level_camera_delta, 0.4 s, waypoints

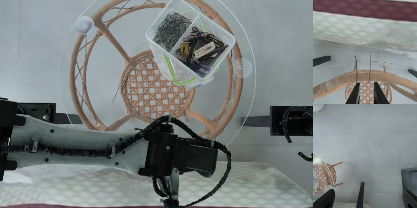R 449 387 274, 0 88 48, 100 0 0, 94. L 20 654 -110, 8 93 -36, -99 4 -12, 19. Camera 704, -2 100 7, 100 2 0

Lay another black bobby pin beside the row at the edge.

R500500500500500500501 L470486567508420515501
